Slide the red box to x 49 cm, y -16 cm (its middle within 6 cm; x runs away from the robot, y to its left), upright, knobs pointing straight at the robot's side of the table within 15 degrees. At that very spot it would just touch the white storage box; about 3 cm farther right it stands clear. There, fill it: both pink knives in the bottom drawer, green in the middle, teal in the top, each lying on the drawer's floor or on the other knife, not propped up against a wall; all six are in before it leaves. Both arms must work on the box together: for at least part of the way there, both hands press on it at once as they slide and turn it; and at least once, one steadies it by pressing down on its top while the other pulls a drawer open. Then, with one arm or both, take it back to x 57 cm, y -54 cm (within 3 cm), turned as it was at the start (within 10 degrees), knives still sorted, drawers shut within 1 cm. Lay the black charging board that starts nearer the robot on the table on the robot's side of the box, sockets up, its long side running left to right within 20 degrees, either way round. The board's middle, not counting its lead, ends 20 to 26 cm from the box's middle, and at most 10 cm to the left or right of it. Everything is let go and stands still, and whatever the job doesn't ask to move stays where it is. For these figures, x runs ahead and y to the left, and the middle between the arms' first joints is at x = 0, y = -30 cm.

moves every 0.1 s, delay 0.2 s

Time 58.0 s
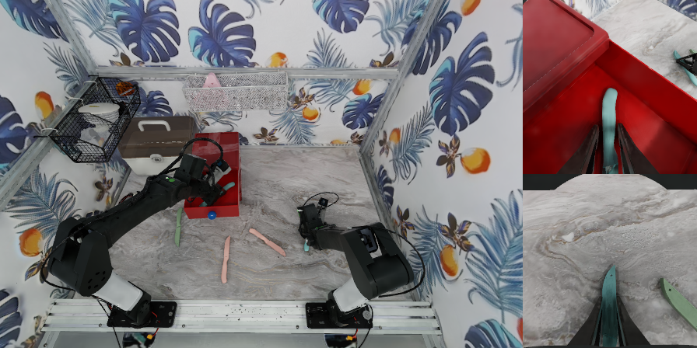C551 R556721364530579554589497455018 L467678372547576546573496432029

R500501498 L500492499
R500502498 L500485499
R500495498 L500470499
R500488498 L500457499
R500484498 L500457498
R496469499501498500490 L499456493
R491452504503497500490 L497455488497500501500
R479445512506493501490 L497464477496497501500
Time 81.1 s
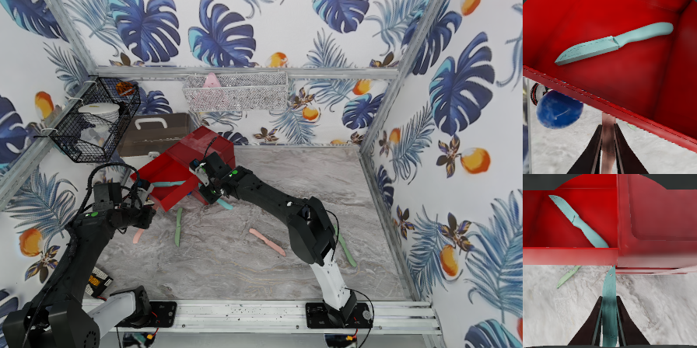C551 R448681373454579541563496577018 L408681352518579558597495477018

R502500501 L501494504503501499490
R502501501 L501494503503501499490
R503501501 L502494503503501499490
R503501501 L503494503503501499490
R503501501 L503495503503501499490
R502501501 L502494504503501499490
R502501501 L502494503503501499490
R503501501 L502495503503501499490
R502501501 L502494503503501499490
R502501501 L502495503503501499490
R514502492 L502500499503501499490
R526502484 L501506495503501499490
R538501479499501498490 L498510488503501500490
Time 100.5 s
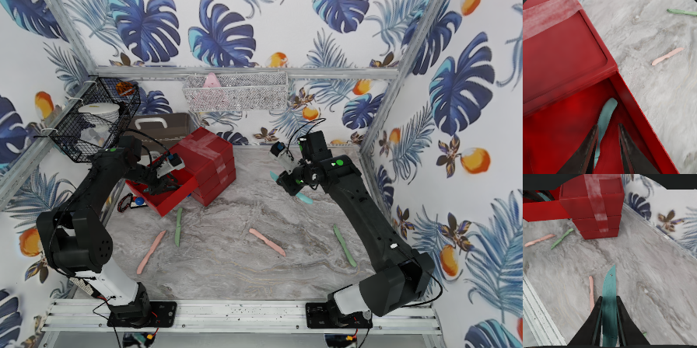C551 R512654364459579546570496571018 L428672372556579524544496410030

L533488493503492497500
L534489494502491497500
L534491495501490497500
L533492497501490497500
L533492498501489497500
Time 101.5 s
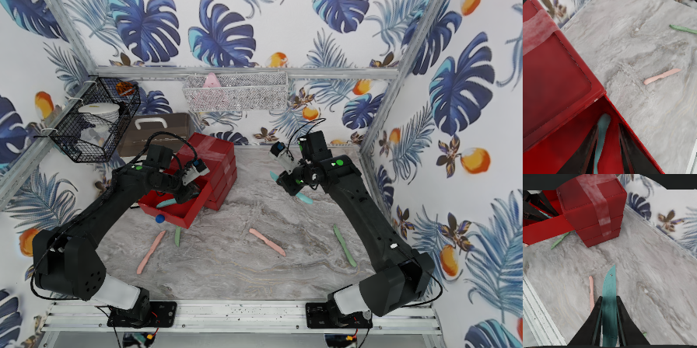C551 R512654364459579546570496571018 L449671367553579532557496418030

L520490501503496497500
L517491501503497497500
L515490502503497496500
L514490502503497496500
L510490503503498496500
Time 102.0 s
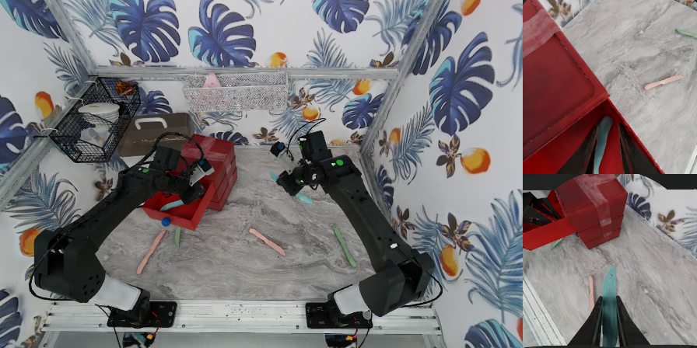C551 R512654364459579546570496571018 L453672367550579535562496421030

L506490503503499497500
L505490503504500497500
L505490502504500497500
L505490502504500497500
L505490502503500497500
L506490502503500497500
L505490502503500497500
L505490502504500497500
L505490502504500497500
L505490502503500497500
L505490502503500497500
L505490502503500497500
L505490502503500497500
L505490502503500497500
L502474500504498496512
L499458498505495495512
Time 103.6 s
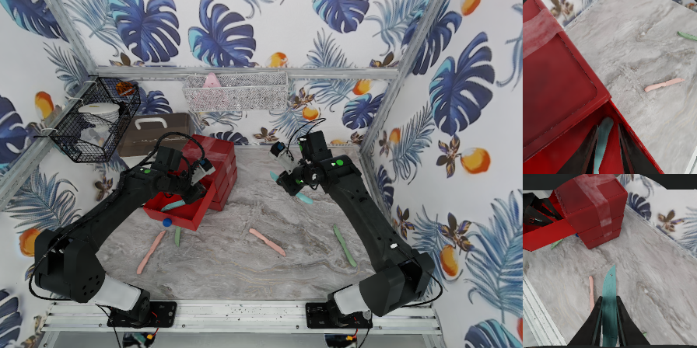C551 R512654364459579546570496571018 L453672367549579536564495423030

L496445496506493494507
L494440495505492494500
L483456494505488494500
L473474495504485494500
L460492497505481493500
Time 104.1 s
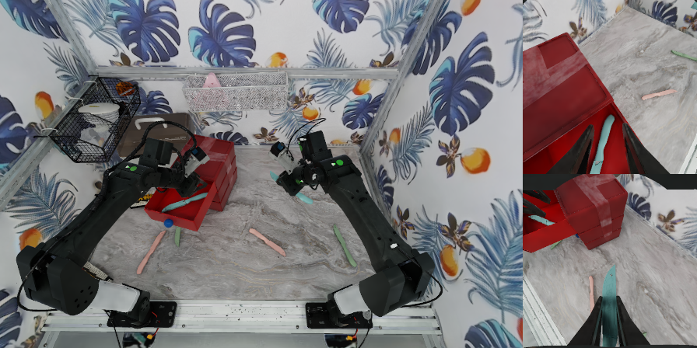C551 R512654364459579546570496571018 L453655367552572546568498427041

L454500502508479492500
L452501507511479491500
L453497511513480491500
L468492512512486493500
L470492513513489494500
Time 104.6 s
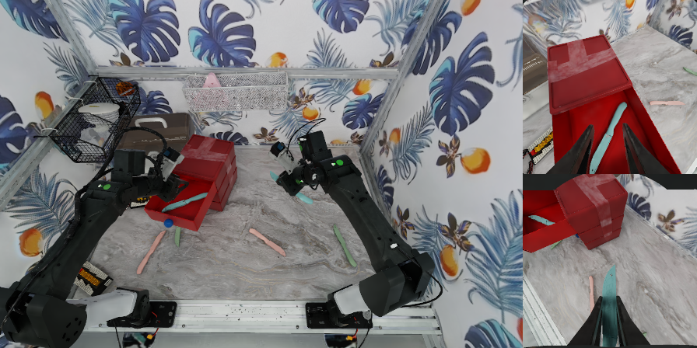C551 R512654364459579546570496571018 L437653364545564563583496445041

L467493512513490494500
L463497511512490494500
L461496511513491495500
L463495512514493495500
L460497512515493496500
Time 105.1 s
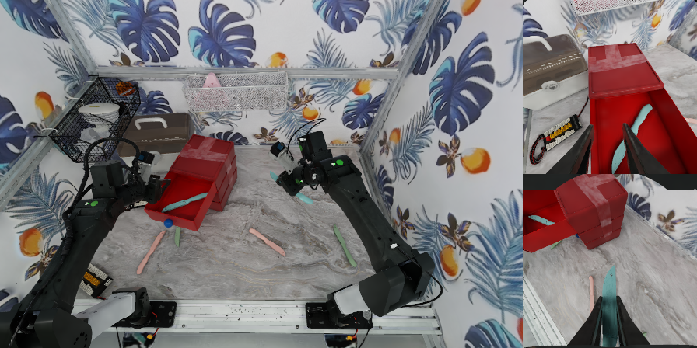C551 R512654364459579546570496571018 L421654366536553577592495461041

L472495509512496497500
L473497511513497498500
L471498514514498498500
L467504515513497498500
L477515521511501498500
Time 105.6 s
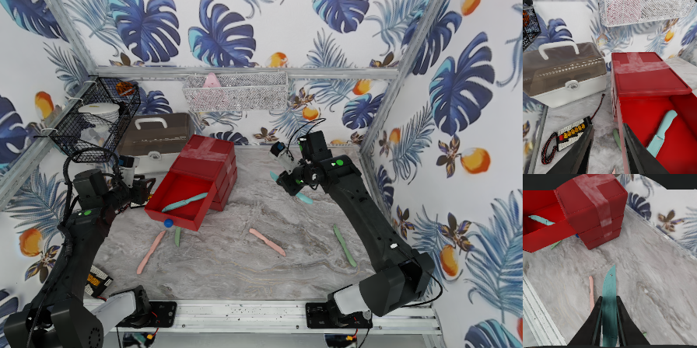C551 R512654364459579546570496571018 L408655369530541586595495469041

L489522525510505498500
L495525528509507499500
L497527528509508500500
L498524529510508500500
L499525529510508501500
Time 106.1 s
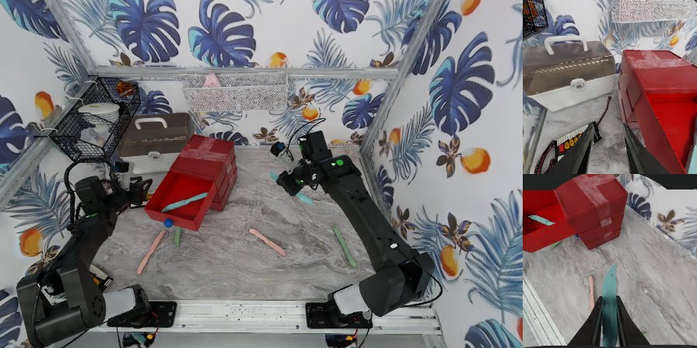C551 R512654364459579546570496571018 L401667376533534588594492468041

L499516521509506501500
L502517520509507501500
L504519522509509501500
L505526524508509501500
L512527522506512501500
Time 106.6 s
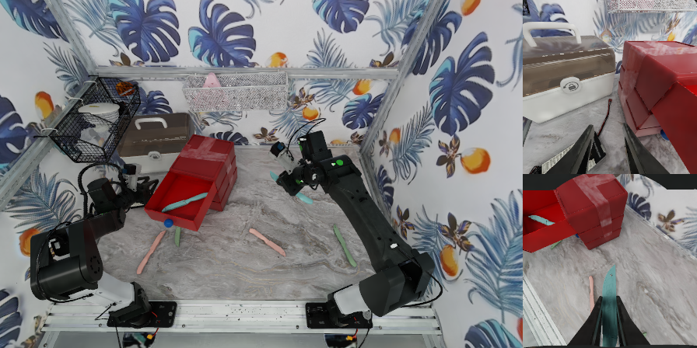C551 R512654364459579546570496571018 L400678385541528587591493460041

L520518520508515502500
L529512517509518502500
L532513513508520503500
L532511506506516503500
L530507501505511502500
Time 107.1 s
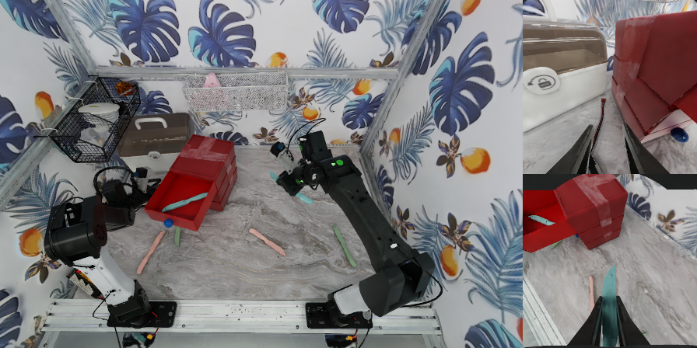C551 R512654364459579546570496571018 L405690391554525580584491446041

L526503496504504502500
L523504491503498501500
L520506488501493501500
L523502487501492500500
L528498488502493500500
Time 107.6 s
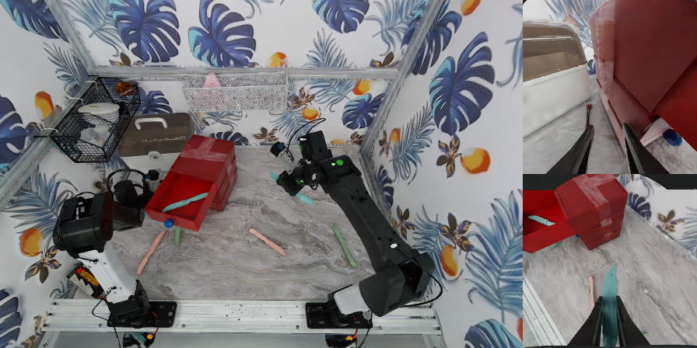C551 R512654364459579546570496571018 L415693390559523577580495440041

L530496488502493499500
L528495490502492499500
L526494490502491499500
L521494493503491499500
L517494495503492499500
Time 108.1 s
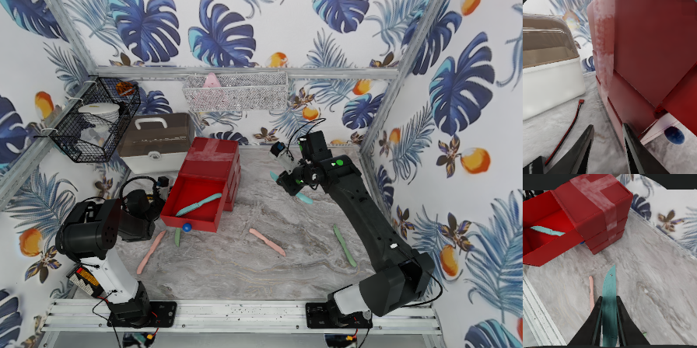C551 R512654364459579546570496571018 L424695385550525583586495449041

L508493498503495500500
L501492500503497500500
L496491500503498500500
L493492500503498500500
L490494500
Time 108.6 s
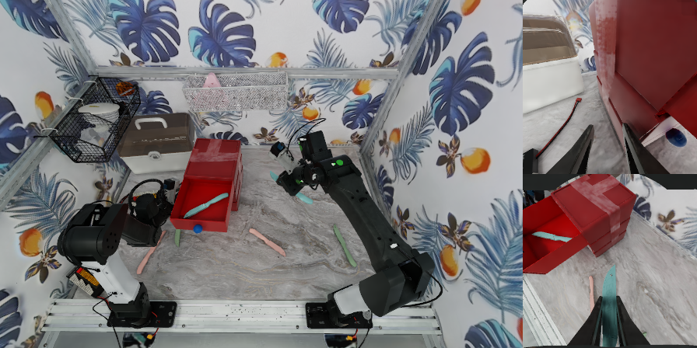C551 R512654364459579546570496571018 L428694383544525586590495456041

L489495500
L487495500
L488495500501498500500
L489496500
L492498499
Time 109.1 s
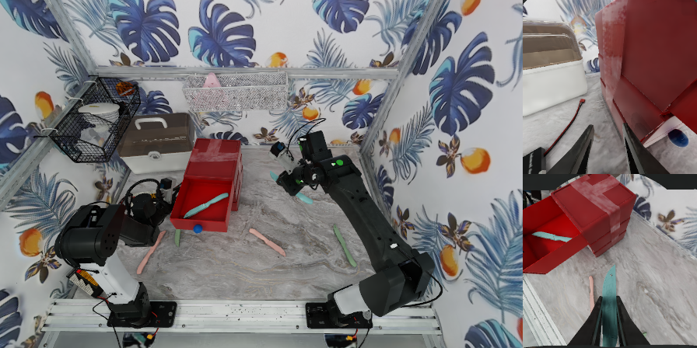C551 R512654364459579546570496571018 L425693383543523587590495457041

L494500499
L497500499
L497500500
L497500500
L497500500
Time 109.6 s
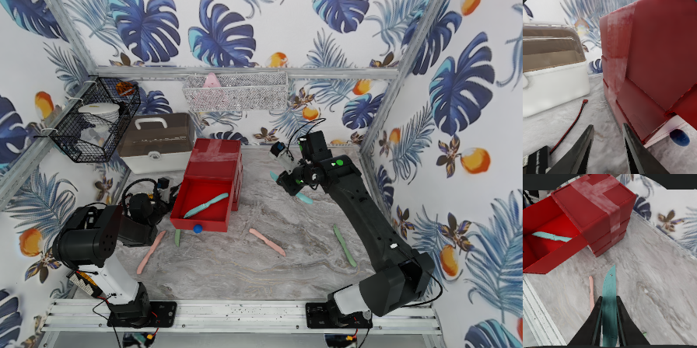C551 R512654364459579546570496571018 L423692383543523588590495457041

L497500500
L497500500
L497500500
L497500500
L497500500
L498500500
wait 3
R488500499 L486492499500495501500
R476500499 L473485498499490501500
R466500500 L463478498499486501500
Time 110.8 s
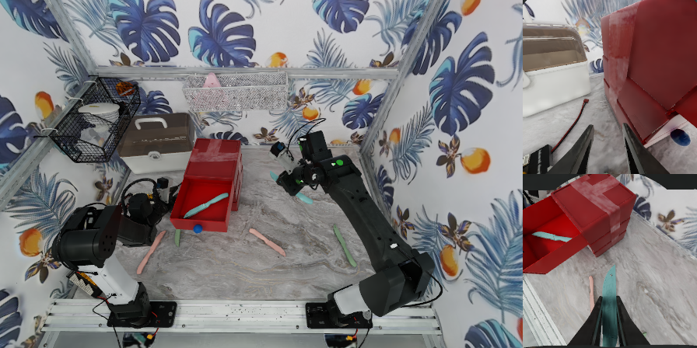C551 R512654364459579546570496571018 L423692383542523588591494458041

R474498503 L472487498498489501500
R475494506502504501490 L478489504495490500500
R472490507504505502490 L482486511493490500500
R464489506504504502490 L480474517494489500500
R461491506503504502490 L479464521496488500500
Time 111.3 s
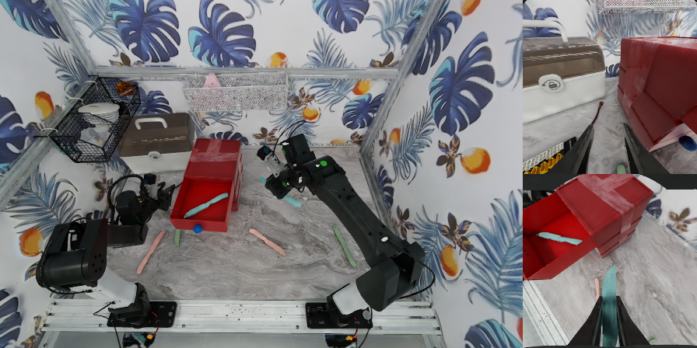C551 R502657363459581543569497572018 L413683383532522592595496468041

R464492508503505502490 L480467521495487500500
R465492507503505502490 L482473520493487499500
R475491506503505502490 L486485514493489499500
R473490506503505503490 L487483516493490498500
R469490506503505503490 L487480519494490498500
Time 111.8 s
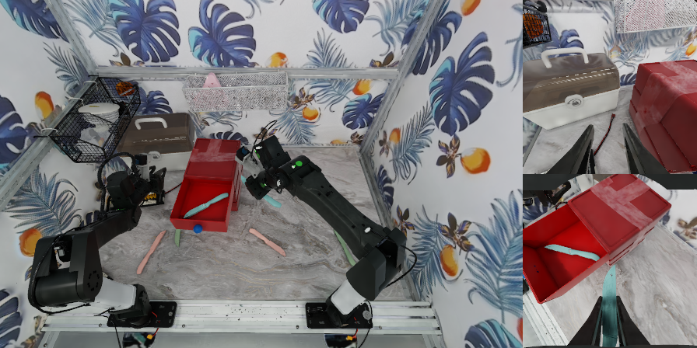C551 R488657362460581543569496572018 L407667391521523595598497479041

R464491506503504503490 L488473523495490499500
R458492505503503502490 L489476529496490499500
R457493505503504502490 L491488533494491498500
R463492505503504502490 L493502531493492498500
R464494503502504502490 L493509534493493498500
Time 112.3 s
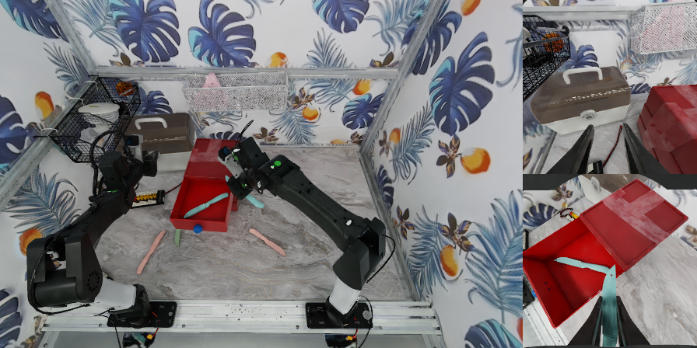C551 R476657362459580544570496571018 L403654397512523596599497488041

R463495503501505501490 L494509537495493499500
R467495503501505501490 L496506535496494499500
R467500502501504500490 L497506536497494499500
R472505501500504499490 L497505535498495499500
R474505503501504500490 L497505536498495499500
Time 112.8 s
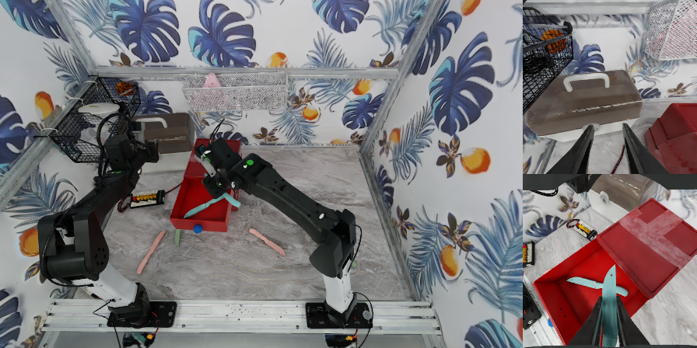C551 R458656363458578546571497570018 L400653411506528596600496495041

R482503502501503500490 L498507526498496499500
R487504501 L499508521498496499500
R488501503 L500507519498496499500
R486500503 L500506522499496499500
R486502502 L501507520498497499500
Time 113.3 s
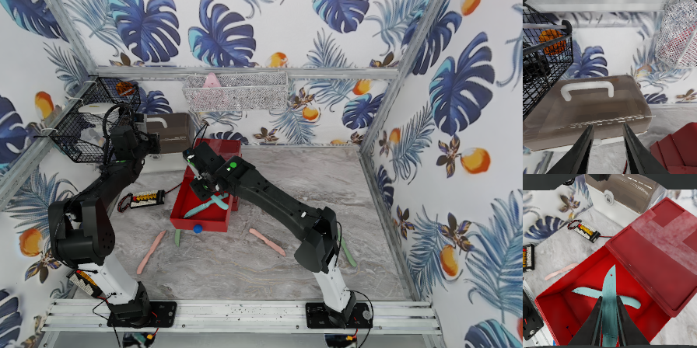C551 R450659364460579546572496569018 L399652421503529596600496498041

R488503501 L501508518498497499500
R490502501 L501508516498497499500
R491501501 L501508516499497499500
R491501501 L501509516498497499500
R492501501 L501509515
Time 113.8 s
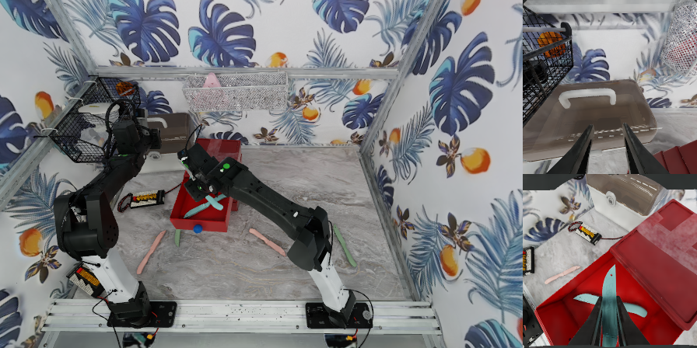C551 R445661364459579546572496569018 L398651426501529596600496500041

R493500501 L502509512
R496499501 L502509509
R497498500 L503509507
R497498500 L503509507
R497498500 L503508508
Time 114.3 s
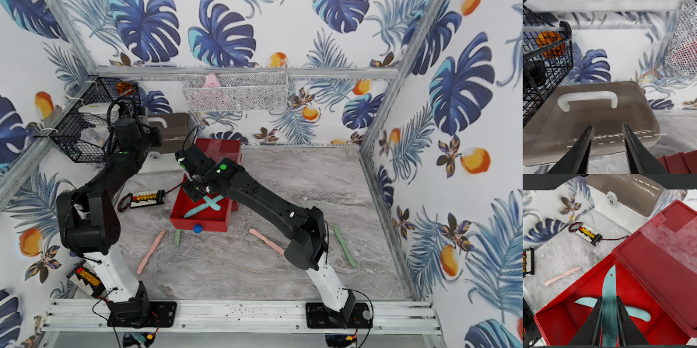C551 R444662364459579546572496569018 L398652428500530595600496501041

R497498500 L503508508
R497498501 L503508508
R497498501 L503508508
R497499501 L503508508
R498499500 L502508506
R498500500 L501505503
R498500500
R498500500 L499498501
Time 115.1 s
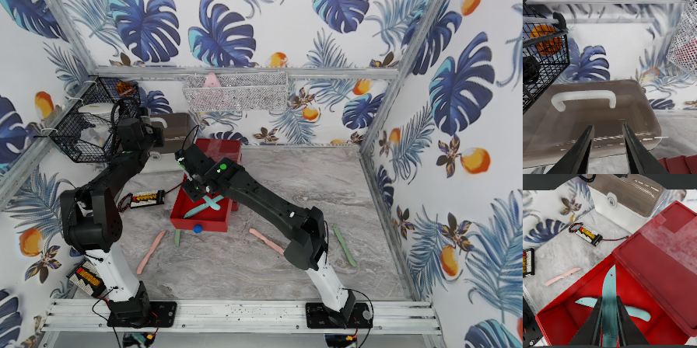C551 R443661364459579547572496569018 L399654430500531595600495502041

R498500500 L499498501
R498500500 L499498501
R498499500 L499498501
L499498501
R499500502 L499498501
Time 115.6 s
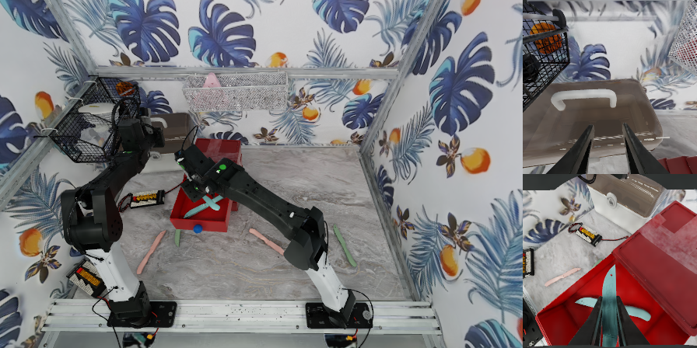C551 R443661364460578547573496569018 L399654430499531595600495503041

R499499502
R499499502
R499499502
R499498501
R499508502 L500506507497500500500
R500519503 L501511514494499500500
R500531503 L502515518492499500500
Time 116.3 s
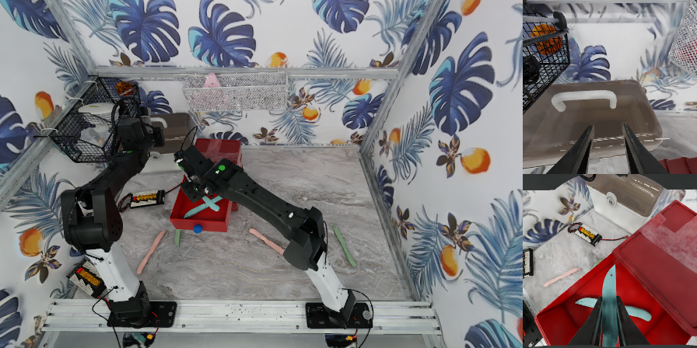C551 R443661364460579548573496568018 L399654430499531595600495503041

R500527502 L503520516490499499500
R499505503503501505490 L503519510491499499500
R496489504505501509490 L503516508492499499500
R497484504506501509490 L502513507494499500500
R499489503505500507490 L502510507495500500500
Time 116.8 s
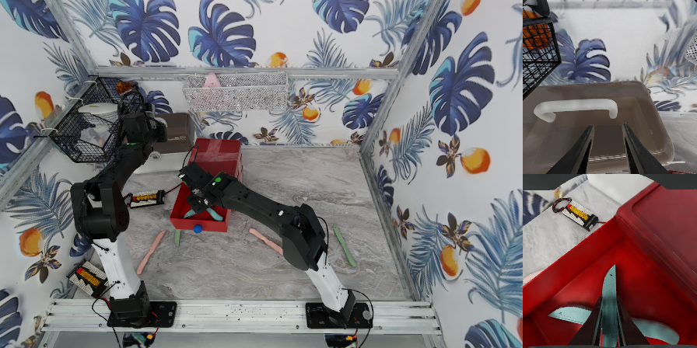C551 R444680364466583544573494568018 L399657438498537593600495504041

R499492503504500506490 L502509507496500500500
R500494502503500504490 L502508507497500500500
R501497501502500503490 L502507507
R503498500 L503507507
R504499499 L503506507
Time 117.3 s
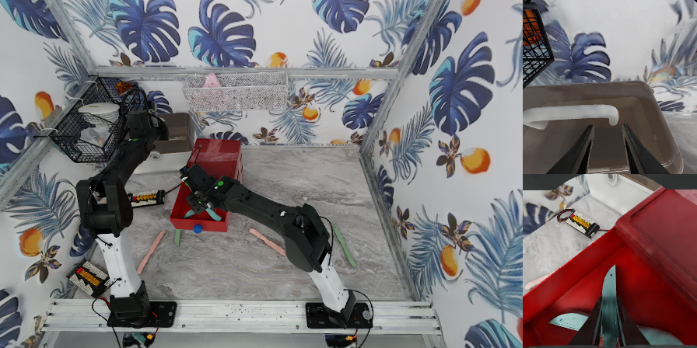C551 R442680365461579547573495568018 L399659441497540592600495505041

R505500498 L503505508
R505500498 L502505505
R505500497 L502505502
R506501497 L502505500
R506501497 L502504500
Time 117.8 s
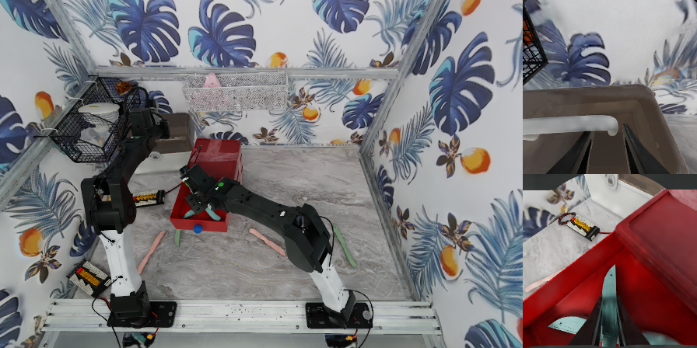C551 R442680366460578548574496568018 L399660445497540592600495505041

R506501497 L502504500
R506500497 L502505499
R506501497 L502505499
R505501497 L502505499
R505501498 L502505499
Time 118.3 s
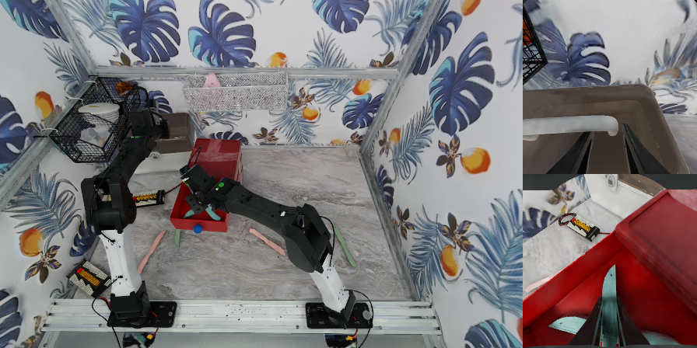C551 R442680366460578549574496568018 L399660445497540592600495505041

R506501498 L502505499
R506501498 L502505499
R505501497 L502505499
R505501497 L501505499
R506501498 L501504499
R505501498 L500504500
R505501497 L500504500
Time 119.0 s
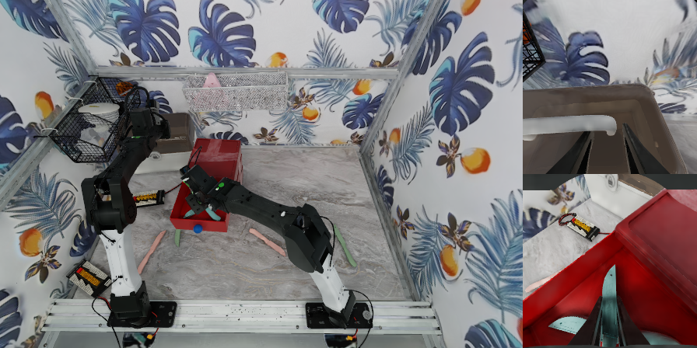C551 R442680366460577549574496568018 L400660445498541591600495505041

R505501497 L499503500
R506501498 L499503500
R506501498 L500502500
R505501497
R505501497
R505501498
R506501498
R505501497
R505501497
R505501497
R505501497
R506501498
R505501498
R505501498
R504501498
